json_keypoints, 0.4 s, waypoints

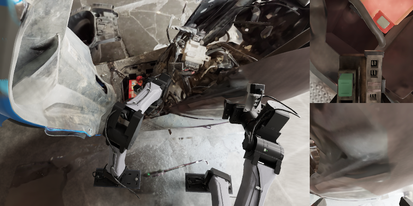R 274 -257 312, 83 -1 -56, -3 -100 -1, 92. L 339 94 52, 3 25 -97, 73 -67 -15, 43. Camera -15 42 930, 40 2 -92, 5 -100 1
{"right": {"points": [174.6, -255.2, 379.9, 275.2, -200.8, 313.0, 272.3, -312.8, 311.5]}, "left": {"points": [335.7, 64.6, 168.1, 361.6, 73.3, 47.2, 315.9, 115.1, 56.6]}}

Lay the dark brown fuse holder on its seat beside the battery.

{"right": {"points": [174.6, -255.1, 380.0, 275.2, -200.8, 313.1, 272.3, -312.8, 311.6]}, "left": {"points": [342.8, 68.3, 187.0, 377.0, 73.9, 71.7, 369.0, 92.3, 72.0]}}
